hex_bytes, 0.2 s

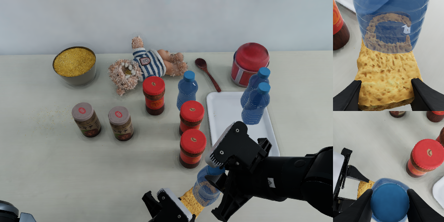R 97 460 159, -47 80 37, 62 0 79, 33. L 49 626 126, 61 58 54, 66 0 -75, 44. Camera 702, 0 84 55, 100 0 0

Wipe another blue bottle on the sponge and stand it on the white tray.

8BD82F888800800800FFF7F57EC80680E7F27FAFFF
